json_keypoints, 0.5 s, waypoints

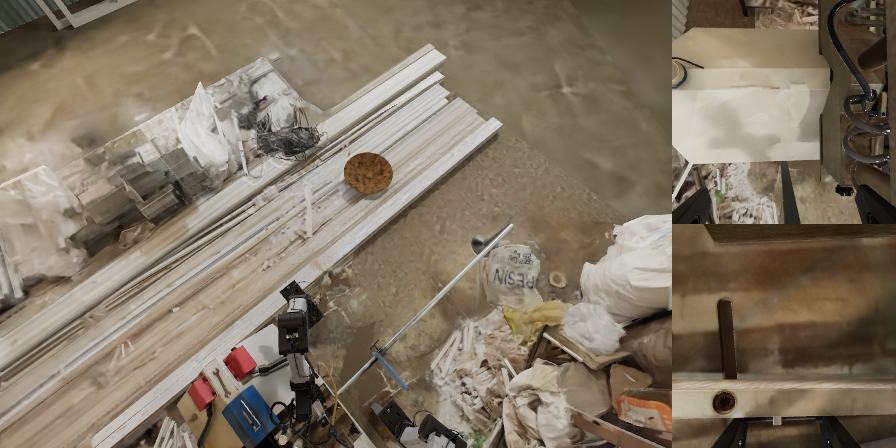R 207 36 16, 8 45 -89, 99 -9 5, 48. L 268 350 366, 46 -2 -89, 0 -100 3, 94. Camera 77 8 1524, -27 -32 -91, -76 65 0
{"right": {"points": [196.8, -17.6, 122.8, 173.2, 39.0, 14.2, 240.6, 33.0, 17.6]}, "left": {"points": [213.0, 353.2, 472.0, 268.5, 293.0, 367.3, 268.0, 407.3, 363.8]}}

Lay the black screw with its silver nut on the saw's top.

{"right": {"points": [196.7, -41.6, 147.0, 176.8, 34.7, 51.0, 240.2, 30.1, 55.4]}, "left": {"points": [213.0, 353.3, 472.1, 268.6, 293.0, 367.4, 268.0, 407.6, 363.9]}}
